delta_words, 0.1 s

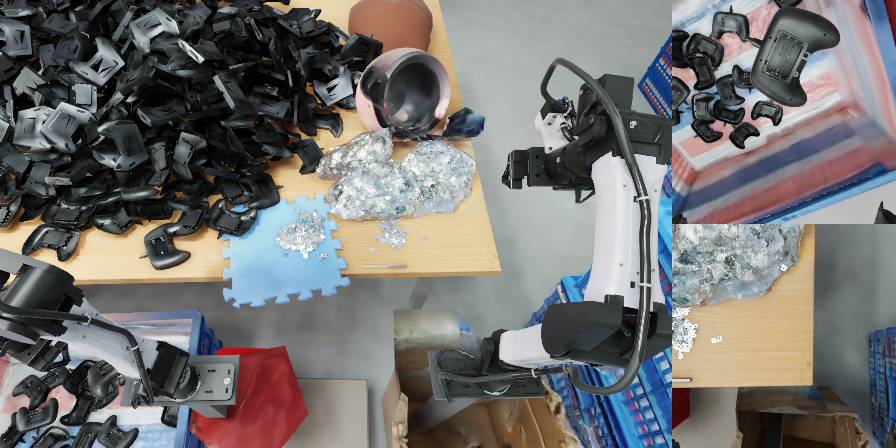R 365 575 478, -2 89 46, 100 2 1, 92. L -590 877 246, 4 100 -1, 91 -4 -40, 84. Camera 886, 1 84 55, 100 -1 0

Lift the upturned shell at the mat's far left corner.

R right 0 L left 8 up 4 near 2 ccw 1 tipleft 1 close 1
